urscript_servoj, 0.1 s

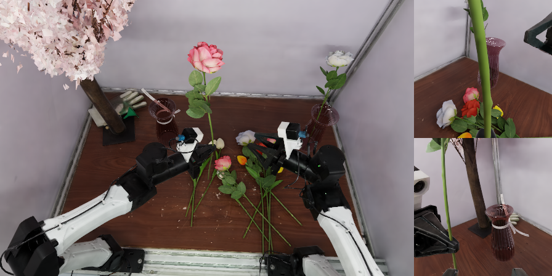R joints 9 56 42 15 -52 10, 279 -126 357, 50 87 0, 86 -49 -14, 38. L joints -42 70 46 19 15 -4, 279 -2 308, 54 -83 -10, -83 -55 11, 0. Camera -91 4 959, 53 1 -85, 4 -100 1
servoj([0.1625, 0.9741, 0.7415, 0.2660, -0.9028, 0.1718]) # right
rq_move(153) # right
servoj([-0.7244, 1.2203, 0.7956, 0.3244, 0.2636, -0.0663]) # left
rq_move(255) # left

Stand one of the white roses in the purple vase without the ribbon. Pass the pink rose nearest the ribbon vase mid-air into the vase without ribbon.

servoj([0.2536, 0.9361, 0.7269, 0.2131, -0.8073, 0.1586]) # right
rq_move(151) # right
